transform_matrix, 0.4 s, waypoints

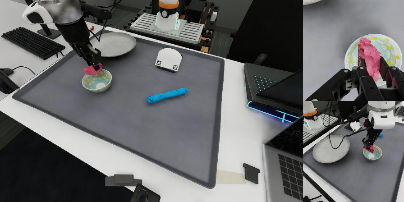R 656 -54 103, -5 1 -100, 15 99 0, 27. Camera 900 302 416, -51 -23 -83, -43 90 2
matrix: -0.987 0.150 -0.052 0.656 0.150 0.989 0.008 -0.054 0.053 0.000 -0.999 0.103; gripper: 0.027

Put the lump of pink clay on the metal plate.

matrix: -0.782 0.622 0.040 0.527 0.621 0.773 0.128 -0.090 0.049 0.125 -0.991 0.116; gripper: 0.008
